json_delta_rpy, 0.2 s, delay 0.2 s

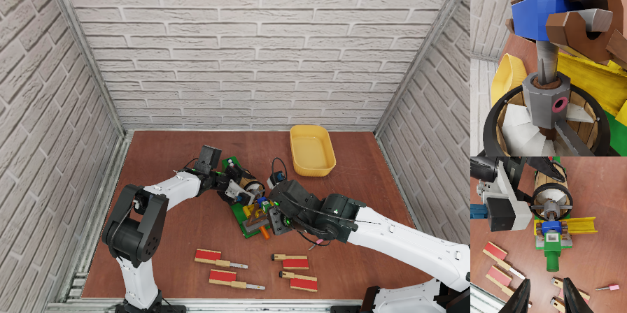R 224 -43 219, 51 30 -81, 38 -92 -10, 37. L 369 25 128, 18 -82 -55, -57 37 -74, 71. Camera -131 70 901, 63 0 -77, 0 -100 0

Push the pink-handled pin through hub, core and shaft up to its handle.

{"right": {"position": {"x": -15.9, "y": -21.2, "z": -3.0}, "rotation": {"roll": 0.1, "pitch": 2.6, "yaw": -2.2}, "grip": 0.34}, "left": {"grip": 0.32}}
